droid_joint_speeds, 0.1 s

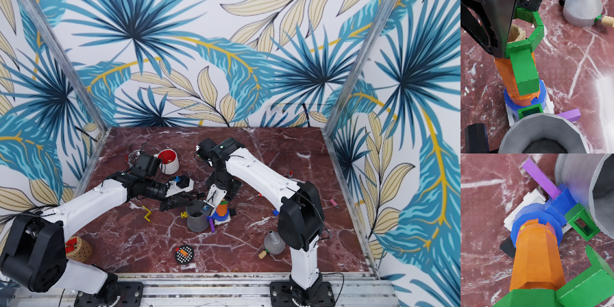R joints 42 110 103 -80 -1 -108, 274 -51 159, 0 5 -100, 50 87 4, 47. L joints -22 85 55 -31 49 54, 257 61 159, 0 -82 -57, -100 0 0, 24. Camera -109 -65 883, 62 -1 -78, 0 -100 1

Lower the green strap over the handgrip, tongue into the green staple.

[0.00, 0.00, 0.00, 0.00, 0.00, 0.00, 0.64, 0.00, 0.00, 0.00, 0.00, 0.00, 0.00, 0.75]
